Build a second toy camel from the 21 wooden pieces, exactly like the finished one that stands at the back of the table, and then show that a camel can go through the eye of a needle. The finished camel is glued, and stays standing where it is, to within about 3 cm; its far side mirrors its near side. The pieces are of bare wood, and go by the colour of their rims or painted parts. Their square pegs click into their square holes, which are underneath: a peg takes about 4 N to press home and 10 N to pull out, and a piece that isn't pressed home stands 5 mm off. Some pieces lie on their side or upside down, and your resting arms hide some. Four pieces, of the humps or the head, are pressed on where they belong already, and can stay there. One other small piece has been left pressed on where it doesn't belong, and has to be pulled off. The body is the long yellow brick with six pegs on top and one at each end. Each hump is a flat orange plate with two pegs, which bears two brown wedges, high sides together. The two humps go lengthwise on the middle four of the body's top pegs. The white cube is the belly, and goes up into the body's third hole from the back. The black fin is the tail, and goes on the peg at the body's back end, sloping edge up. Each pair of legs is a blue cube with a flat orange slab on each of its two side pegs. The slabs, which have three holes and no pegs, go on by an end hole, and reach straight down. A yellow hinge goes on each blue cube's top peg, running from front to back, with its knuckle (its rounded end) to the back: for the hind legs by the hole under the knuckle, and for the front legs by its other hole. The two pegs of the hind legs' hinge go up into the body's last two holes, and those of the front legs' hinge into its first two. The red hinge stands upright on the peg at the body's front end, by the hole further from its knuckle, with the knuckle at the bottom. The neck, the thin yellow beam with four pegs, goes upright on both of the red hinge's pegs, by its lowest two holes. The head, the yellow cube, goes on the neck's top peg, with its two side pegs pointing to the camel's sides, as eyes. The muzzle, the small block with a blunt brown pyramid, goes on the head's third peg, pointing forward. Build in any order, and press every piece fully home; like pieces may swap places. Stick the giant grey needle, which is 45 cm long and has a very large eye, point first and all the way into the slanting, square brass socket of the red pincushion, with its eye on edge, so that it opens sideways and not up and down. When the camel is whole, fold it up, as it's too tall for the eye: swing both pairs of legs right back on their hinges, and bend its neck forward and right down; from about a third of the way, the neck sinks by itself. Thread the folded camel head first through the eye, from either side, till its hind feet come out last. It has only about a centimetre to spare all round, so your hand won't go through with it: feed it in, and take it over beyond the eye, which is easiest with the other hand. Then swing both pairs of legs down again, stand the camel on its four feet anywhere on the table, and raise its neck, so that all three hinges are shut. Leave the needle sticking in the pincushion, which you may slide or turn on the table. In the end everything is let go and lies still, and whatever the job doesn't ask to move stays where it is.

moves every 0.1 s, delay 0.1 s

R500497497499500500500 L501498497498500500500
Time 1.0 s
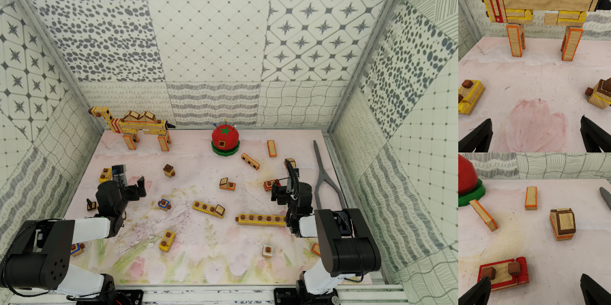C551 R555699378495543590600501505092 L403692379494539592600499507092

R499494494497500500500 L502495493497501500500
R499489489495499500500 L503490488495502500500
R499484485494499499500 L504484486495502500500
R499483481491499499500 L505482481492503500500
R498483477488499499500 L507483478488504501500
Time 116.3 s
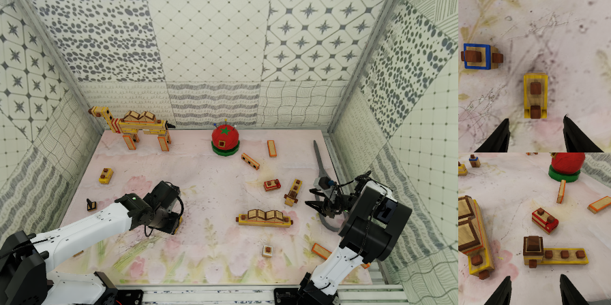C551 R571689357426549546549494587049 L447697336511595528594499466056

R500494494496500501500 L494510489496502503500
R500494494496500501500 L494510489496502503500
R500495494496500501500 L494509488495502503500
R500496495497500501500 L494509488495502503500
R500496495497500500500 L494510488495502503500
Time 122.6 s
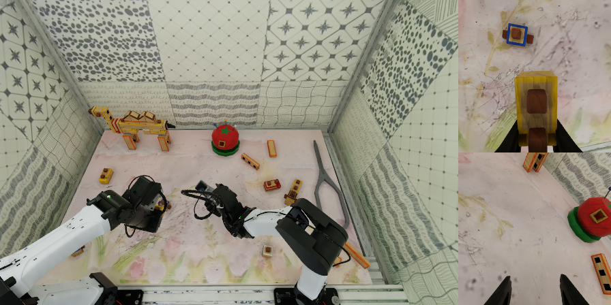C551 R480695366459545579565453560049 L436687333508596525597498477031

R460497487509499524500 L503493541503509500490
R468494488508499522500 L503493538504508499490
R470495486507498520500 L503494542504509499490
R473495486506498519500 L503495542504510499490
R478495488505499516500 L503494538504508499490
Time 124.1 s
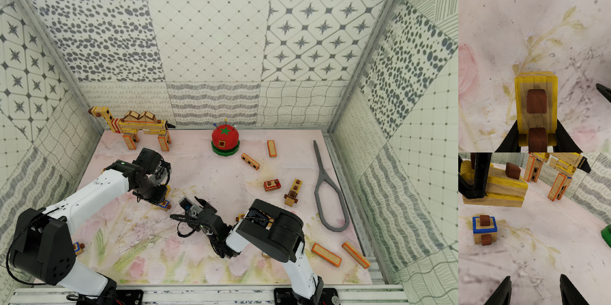C551 R462701357444529577569465563049 L435691357509597522592500460031

R494491498503501508500 L501506508
R494491498502501508500 L501508506
R494491498502501508500 L501506506
R494491498502501508500 L501504506
R494491498502501508500 L501501507
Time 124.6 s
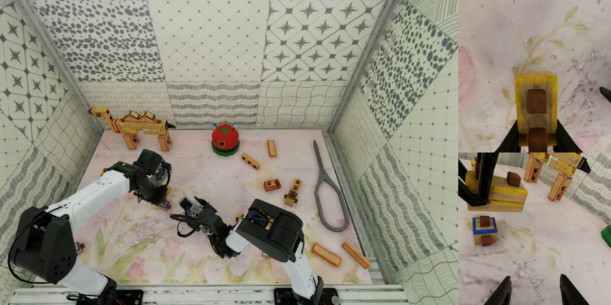C551 R462701357444529577569465563049 L435693358510597522592500460031

R494491498502501508500 L501501506
R494491498503501508500 L501501505
R495492499503501507500 L501501505
R497492500502501506500 L501501505
R498491502502501505500 L501501505
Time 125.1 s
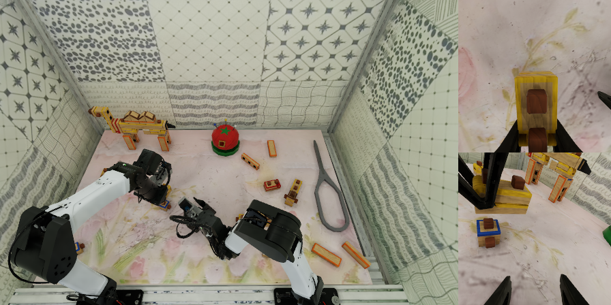C551 R461701357443527577570467563049 L435693358510597522592500460031

R498491501502501505500 L501501504
R498491501503501505500 L500501503
R498492501503501505500
R498491501503500505500
R498492501502500505500
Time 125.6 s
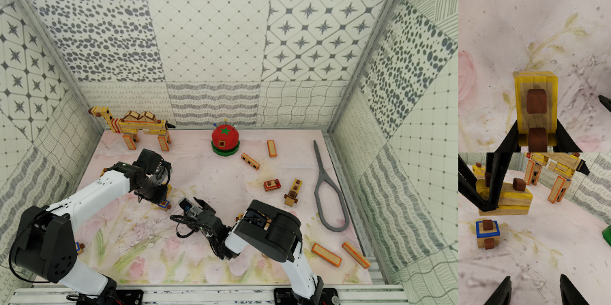C551 R461700357443527578571467563049 L435694359511597524592500460031

R498494501502500504500
R498494501502500504500
R498494501502500504500
R498494501502500504500
R498494501502500504500
R498495500502500503500
R499496500
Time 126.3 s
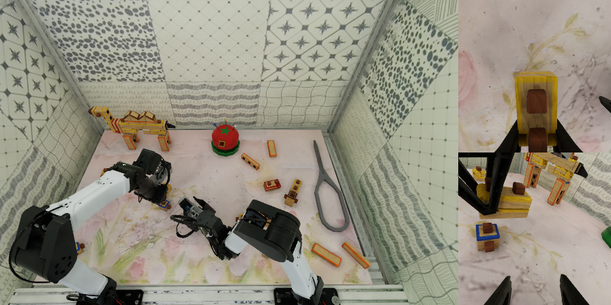C551 R460699357443524578571468562049 L435694359511597524592499460031

R499497500
hold
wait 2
L500504499
L500507498
L499508498
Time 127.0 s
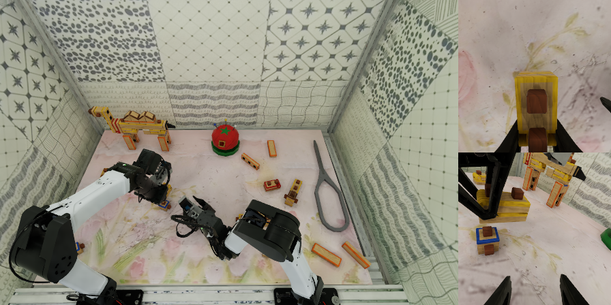C551 R460698357442523578572468562049 L435695358511597523592499460031

L500507499500501500490
L500507501
L501505502
L501504501
L501503501
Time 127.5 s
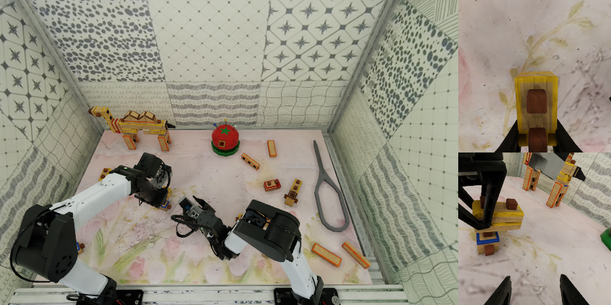C551 R460698357442523578572469562049 L435698358510597522592499460031

L501502501
hold
L501499502
L501498502
L501498501
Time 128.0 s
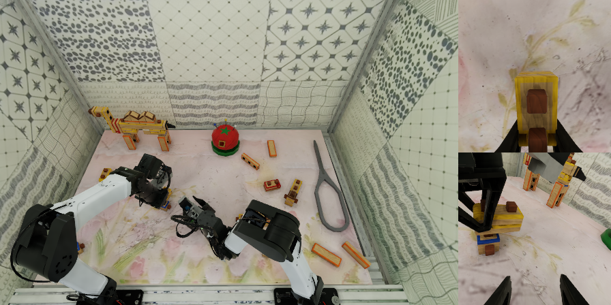C551 R460698357442523578572468562049 L435699358511597523592499460031

L501499501
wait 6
L500500499
hold
L500501499
hold
hold
L501499500
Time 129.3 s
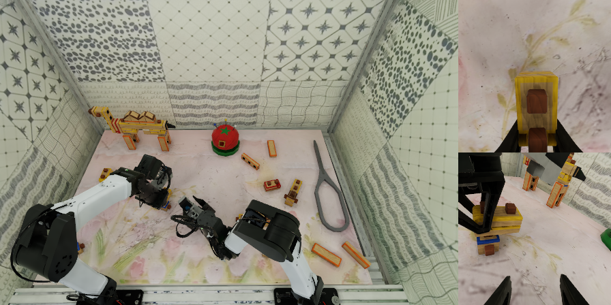C551 R460698357442523578572468562049 L435699357511597523592499460031

L501500500
hold
L500501500
hold
hold
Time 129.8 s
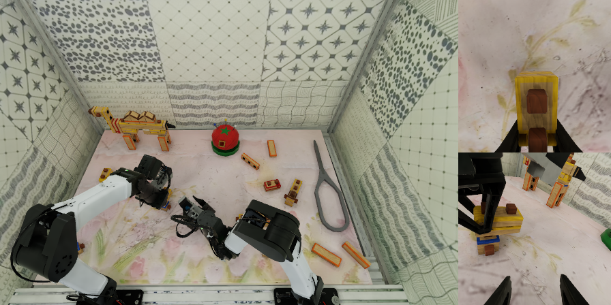C551 R460698357442523578572468562049 L435700358511597523592499460031

L500501500
hold
L500501500
L500502500
L500502500
L500502500
hold
L500502500
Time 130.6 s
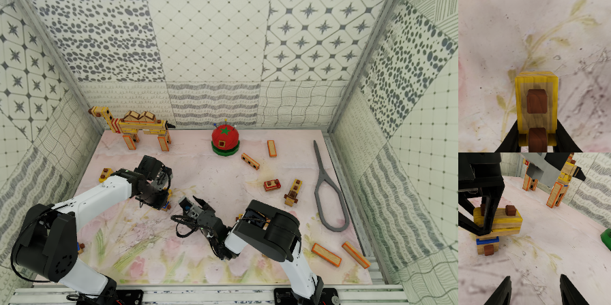C551 R460698357442523578572468562050 L435700358511597523592499460031

L501502500
L501502500
L500503500
L500503500
L500503500
L501503500
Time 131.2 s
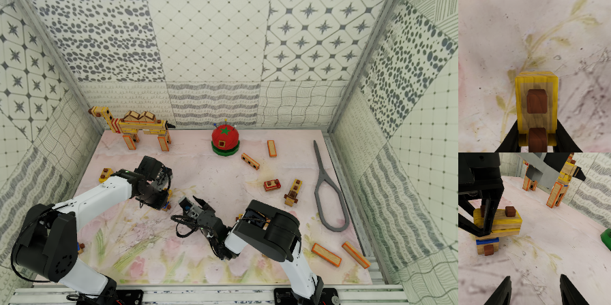C551 R460698357442523578572468562050 L435701358511597523592499460031

L499508495497501501490
L497512491495501502490
L496515488493501503490
L495515486492500503490
L494517484491500504490
L493517482490500504490
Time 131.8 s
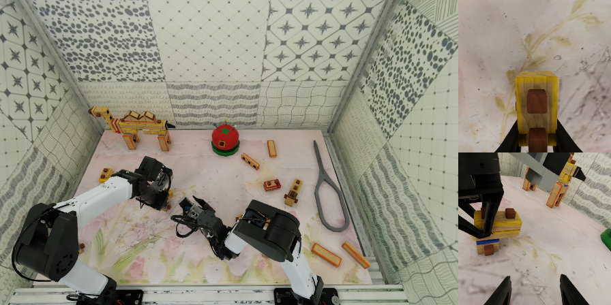C551 R460698357442523578572468562050 L435702358511597523591499459031

L493519480490500504490
L492519479489500504490
L492520478489500505490
L491521477488500505490
L492521477489500505490
L492521478489500505490
L492521478488500505490
L492521478488500505490
L492521477489500505490
L492520478489500505490
L492521478489500505490
L492521478488500505490
R505498503499500499500 L493514483492500504490
R509496507498501497500 L495507489495500502490
R517494513497501494500 L496504492496499502490
R522488517496501492500 L497501494498499502490
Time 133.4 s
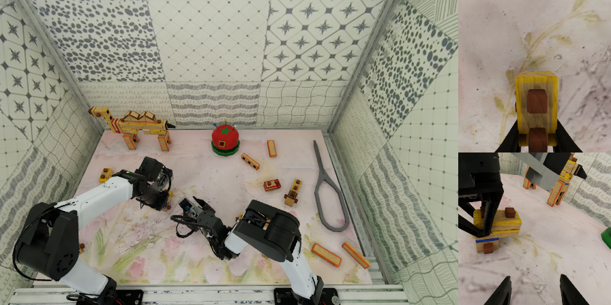C551 R461700357443526578571467562050 L435702357511597523591499459031

R531482524494501490500 L496501493497499502490
R535482525493501487500 L496502492497499502490
R525491516493499489500 L496502492497499502490
R525495515491498488500 L496502492497499502490
R528499516489498487500 L496502492497499502490
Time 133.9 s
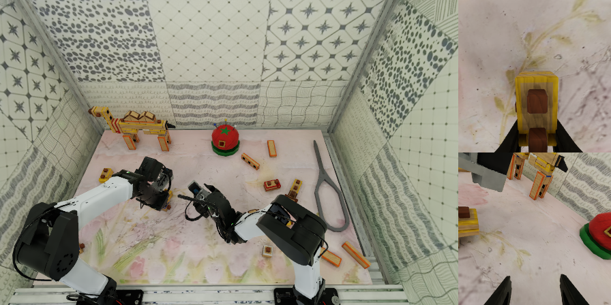C551 R472693367450536579570464561050 L435702357511597523591499459031

R530496517489498488500 L496502492497499502490
R534490521489499489500 L496502492497500502490
R534492519488498490500 L497501494
R532495516487498490500 L497501494
R535497516485498490495 L498501494
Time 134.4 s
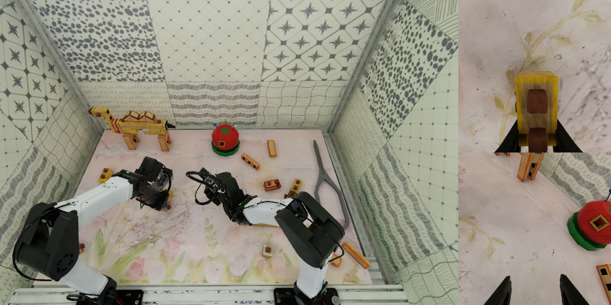C551 R484690378458551575568463564050 L435702357511597523591499459031

R536497515484498491495 L497501494
R536496515484498492500 L497501494
R538498515483498494500 L497501494
R537501514482498495500 L497501494
R538506514481498495500 L498501494
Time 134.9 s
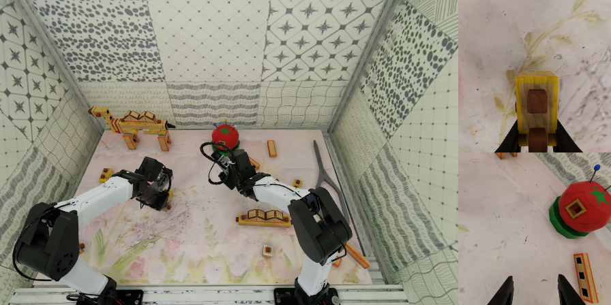C551 R498686389464564568567467567045 L435702357511597523591499459031

R538514513479499496500 L498501494
R538518511477499497500 L498501495
R538518510477499498500 L498501495
R526514502482498499500 L498501495
R526514501482498501500 L498501495
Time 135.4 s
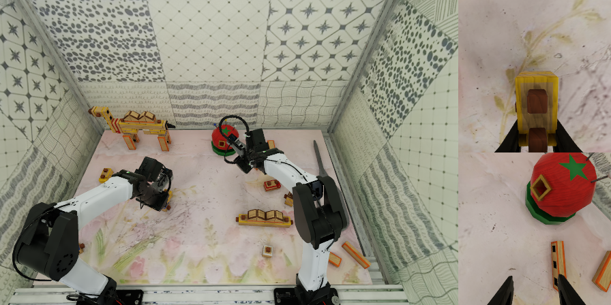C551 R513687401469576556569478569045 L434702357510597522591499459031

R527516503481498502500 L498501496
R525514506482499503500 L498501496
R529518507483501504500 L499501496
R524520501483500504500 L499501496
R517519500485499504500 L499501497
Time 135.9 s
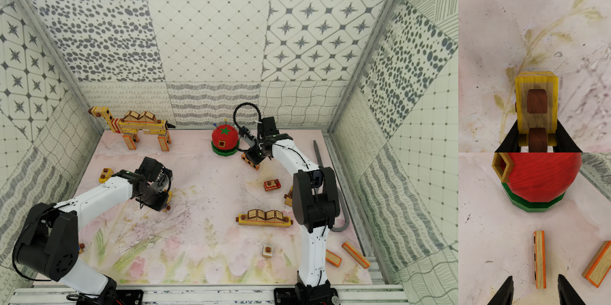C551 R523691408469583545571489569045 L434702357510597522591500459031

R510515495488498504500 L498501497
R505515492490498503500 L499501497
R501514491493498503500 L499501497
R500514494494498503500 L499501497
R501514495495499503500 L498501497
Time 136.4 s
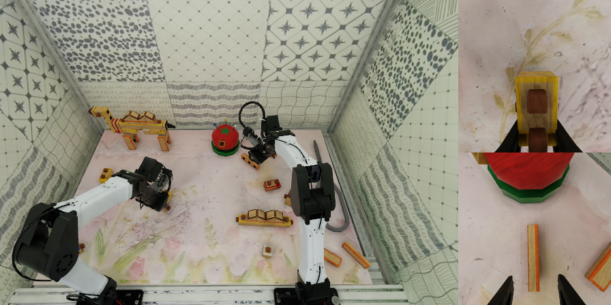C551 R525696409468586539571495570045 L434702357510597522591500459031

R501513496495499503500 L499501497
R501512497496499503500 L499501497
R500512497497499503500 L499501498
R500511498497499503500 L499501498
R500511497497499503500 L499501498
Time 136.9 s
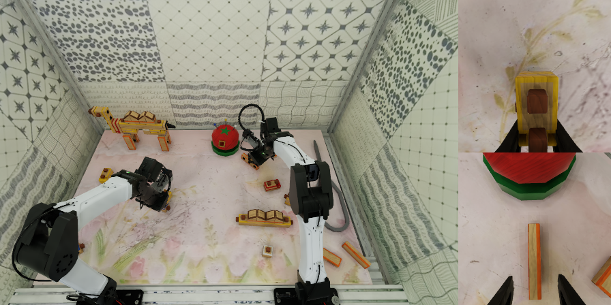C551 R525699410467586538571496570045 L434702356510597522591500459031

R500510495496499503500 L499501498
R501509494496499502500 L499501498
R501507493496499502500 L499501498
R501506493496499502500 L499501498
R501506493496499502500 L499501498
R501506493496499502500 L499501498
R501506493496499502500 L499501498
R501506493496499502500 L499501498
R501506493496499502500
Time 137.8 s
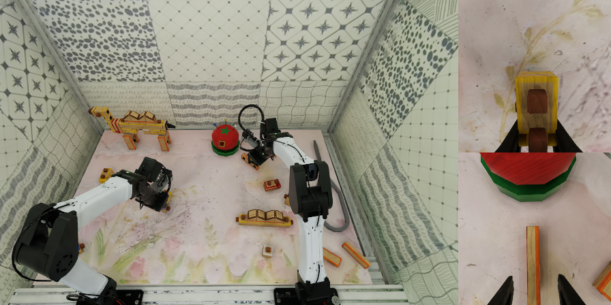C551 R525700410466586538571497570045 L434702356510597521591500459031

R502506494497500502500
R503505495
R502505495
R502504496
R502503496
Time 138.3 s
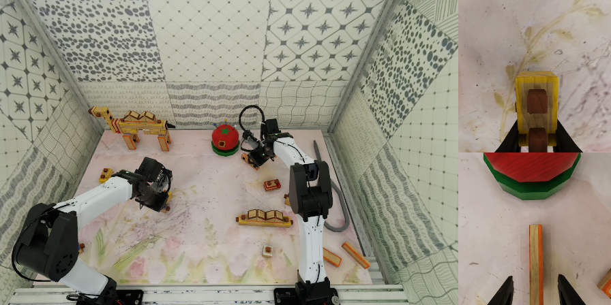C551 R525701410465586537571499571045 L434702356510597521591500459031

R502503497
R502503497
R502502497
R502502497
R502502497
R502502497
R502502497
R502501498
R501498500
R500497501
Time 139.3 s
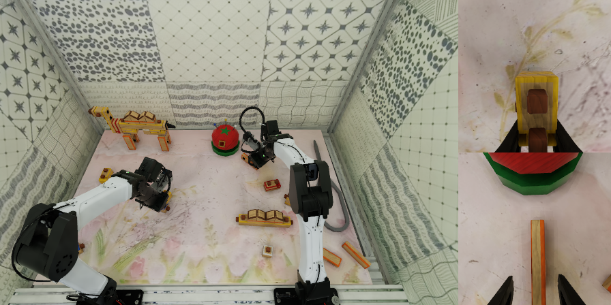C551 R525702409465587535571500570045 L434702356510597521591500459031

R500497501
R500497501
R498505503 L499494500
R496513506 L500486500
R495520508 L503482498499498497490
R494526508 L509477499499497493490
R493523507 L517475503501495486490
R493516507 L525472508503493481490
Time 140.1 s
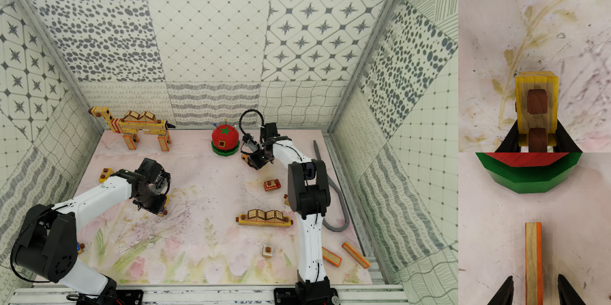C551 R525709411465587535571500570045 L432702350508599513592498462031

R494507506 L533470512504492475490
R495501505 L536470514504490472490
R495498505502501500460 L539470516503490470490
R495498504501501500460 L540471515502489469490
R496491503501501500477 L541472514501490469490
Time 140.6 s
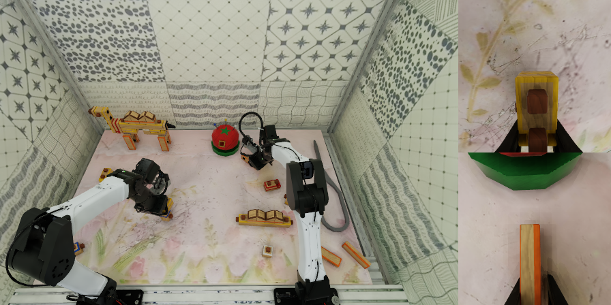C551 R525711412465587536571500570015 L440699346527596505594475476031

R497485503501501500486 L541472514501490468490
R496474501501501499486 L541471514500491468490
R495462500502500499486 L541470515500491468490
R493456493507497495490 L542469515499492468490
R491452486512494491490 L542470515498493468490
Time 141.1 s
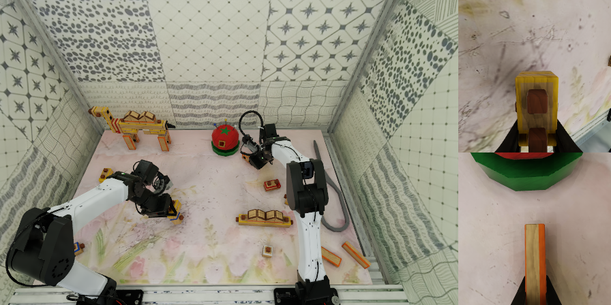C551 R525709411465587534571501570015 L450697343551586498586449495031

R487450478516491488490 L541470514497494469490
R485452476520489486490 L541471514496494469490
R486457477523488484490 L541472512494495469490
R488461479524489484490 L542473511493497469490
R489462481525489484490 L541471511492498470490
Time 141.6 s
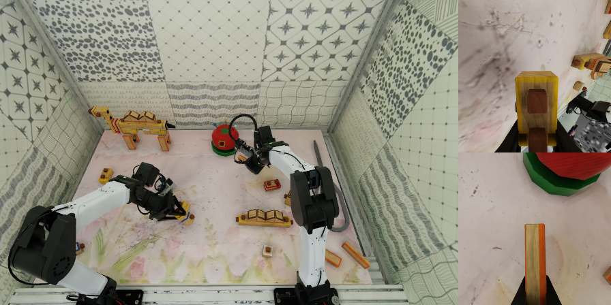C551 R519698397473586543559480578015 L459694341571570492570430515031

R489460482527490484490 L541469510493500470490
R489459481528491485490 L540468509493501472490
R488458480529491486490 L538468508494502473490
R488457480529492487490 L535468509495503475490
R488457479530493488490 L533467509496503476490
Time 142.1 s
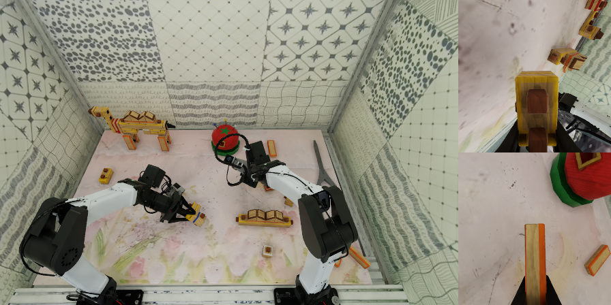C551 R514690384479578559540452578015 L469692339584551484554422533031

R488457478530494488490 L530465511498503479490
R488457476530495489490 L527462513501504481490
R492462488525498493490 L522465513504504483490
R493462487524500495490 L519464516507504485490
R492461483525501495490 L518463517509503487490
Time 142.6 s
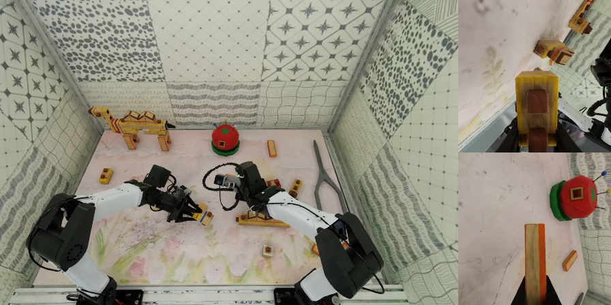C551 R509683372480564575524429567015 L474689339589542480546422542031

R494465483522501496490 L517464517510503488490
R491462479523500497490 L515468515510504488490
R492460479524502498490 L513471513510504488490
R495464479522503498490 L513472513510504488490
R492463475522503500490 L512473512510504489490
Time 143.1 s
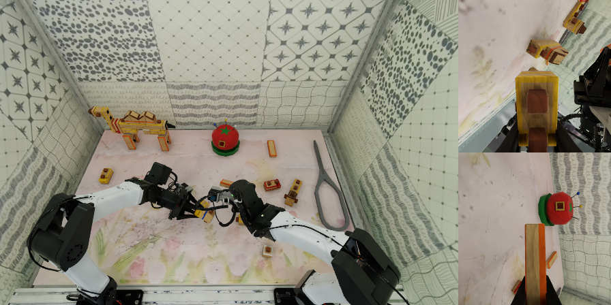C551 R503678360479549585513416552015 L475686340589541480545421542031

R494462475523505501490 L512473512510504489490
R496466479520506501490 L512473512510504489490
R497467481518507503490 L512473512510504489490
R500468484516508504490 L512474512510504489490
R500471482515507504490 L510477510509503490490
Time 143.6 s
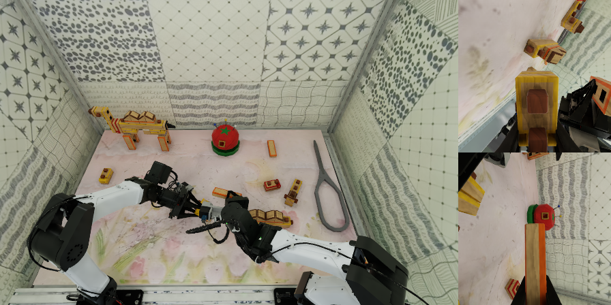C551 R499672350479534592509407536015 L476684341590539480544420541031

R502474488512507504490 L509482508508503491490
R503479492510507505490 L508483508508503491490
R503483493509507505490 L508483508508503491490
R501488492508506505490 L508483507507503492490
R500490492507505504490 L508483507507503492490
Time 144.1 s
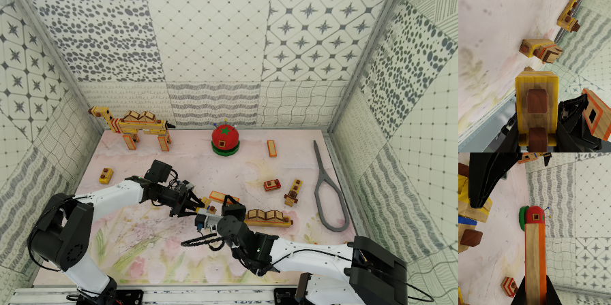C551 R497670345480526595510405528015 L476684342590538480543419540031

R501490496505505504490 L508484507507503492490
R501491497505505504490 L508484507507503492490
R501494498504504504490 L508484508507503492490
R500496497504504504490 L508484508507503492490
R500496497503503504490 L508484507507503492490
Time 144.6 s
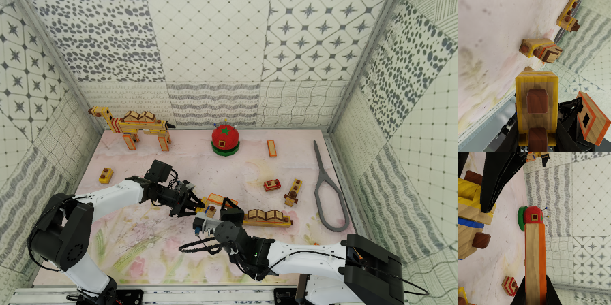C551 R496671343481524595510404526015 L476684341590538480543419540031

R501493498503503505490 L508483508508503492490
R502490499503504505490 L508483508508503492490
R502490499503504505490 L508483508508503492490
R502490499503504505490 L508483508508503492490
R501490499503503505490 L508483508508503492490
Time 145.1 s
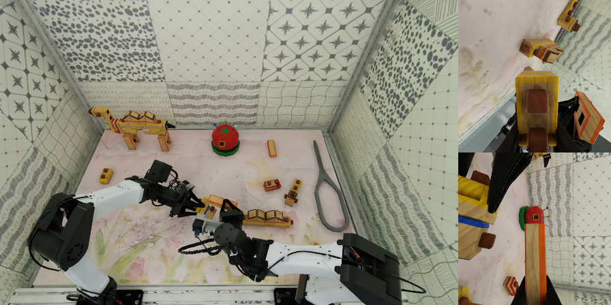C551 R496672343481524595509404526015 L477684342590538480543419540031

R501490499503503505490 L507485507507502493490
R502491499503503505490 L505490505506502495490
R502491499503503504490 L503495502504501497490
R502491499502503504490 L502496502502501498490
R502491499502503504490 L501497502
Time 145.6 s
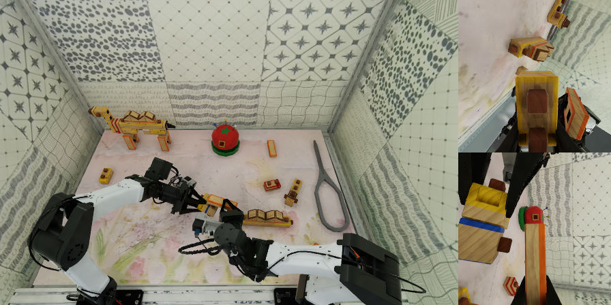C551 R496672343481523595510404525015 L478680343592534480539415535031

R502491499502503504490 L501498502
R501491499502503504490 L500498501
R502491499502503504490
R501491499502503504490
R501491499502503504490
R502491499502503504490
R502491499502503504490
R502491499502503504490
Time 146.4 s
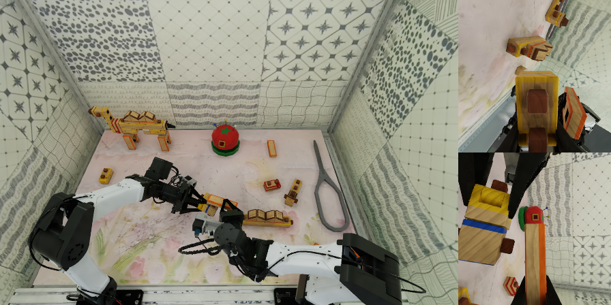C551 R496672343481523595510404525015 L478680343592533480538414534031

R502491499502503504490
R502491499502503504490
R501491499502503504490
R501492500502502504490
R500492500502502503490
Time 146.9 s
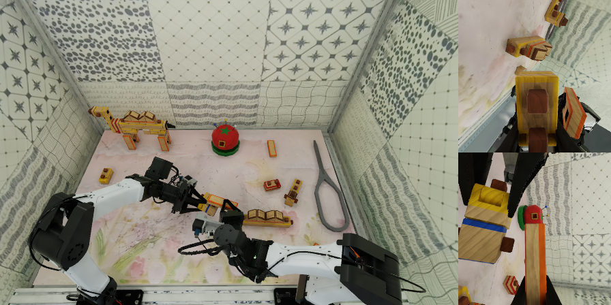C551 R496671343482522596511404525015 L479680343592533480538414534031

R500493500502501503490
R500493500501501503490
R499493501501501503490
R499494501501501503490
R499494501
R499497501
R499500502500501502490
R499503503
R500505503499501501490
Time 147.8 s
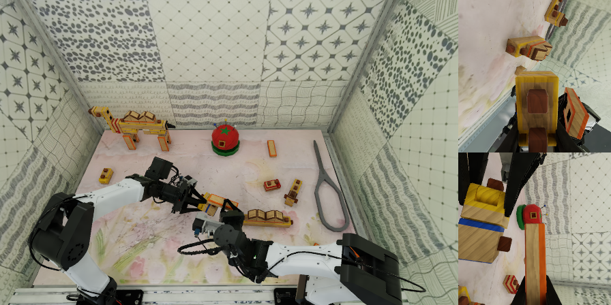C551 R496671343483522596512404524015 L479680343592533480538414534031

R500505504
R500504504
R499503503
R499502503
R500501502
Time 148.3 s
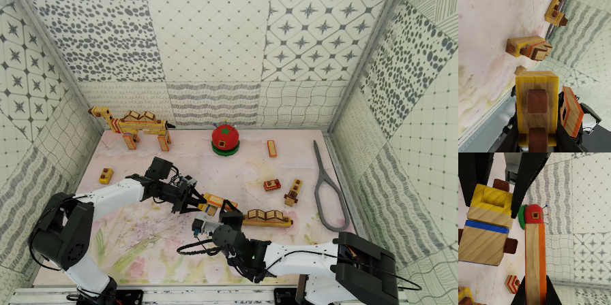C551 R496672343483522596512404525015 L479680343592533480538414534031

R500501502
R500501502
R500501502
R500501503
R500501503
R500501502
R500501502
R500501502
R500502502
R500502503
R500501502
R500501502
R500502502
R500502502
R500502502
R500502502
R500502502
R500502502
R500501502
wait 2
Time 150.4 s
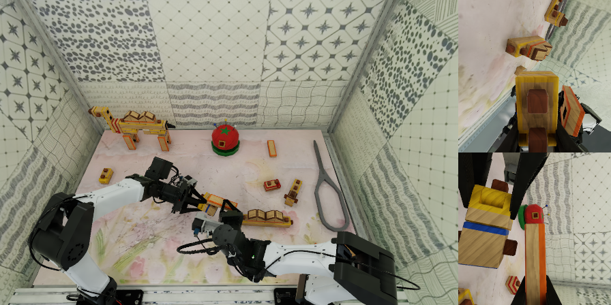C551 R496672343483522596513404525015 L479680343592533480538414534031

hold
R501503500
R501506501
R500508500
R499508499
R498508497499499499490 L501498501501500499490
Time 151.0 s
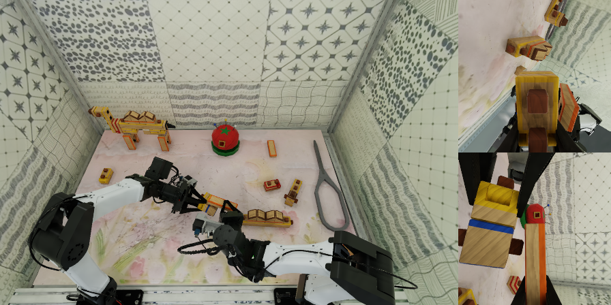C551 R496675343483523596512404525015 L479680343592533480538414534031

R497508496499498498490 L502495501502500498490
R499510496498498496490 L502494501502500497490
R501512497498499494490 L502492502503501497490
R508518498497500491490 L501489501503501496490
R513523498496501487490 L501486500503502494490
